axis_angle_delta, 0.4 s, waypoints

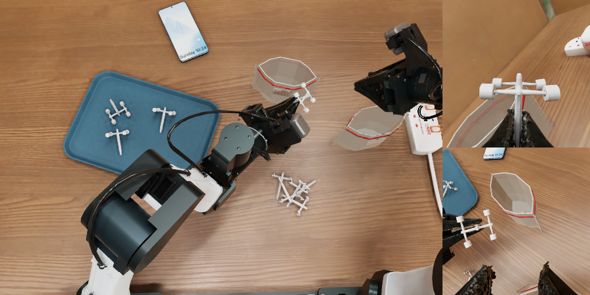R 374 -230 225, 43 56 -71, 54 -79 -29, 29. L 377 -108 136, 69 -72 -10, -66 -56 -51, 4. Camera 30 40 900, 32 -1 -95, -3 -100 0

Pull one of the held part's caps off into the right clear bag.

right position: 2.8 -0.1 0.7; rotation: -0.04 0.10 0.99 7.9; gripper: 2.8
left position: 1.2 -4.5 1.7; rotation: 0.17 -0.58 -0.80 13.0; gripper: 0.0
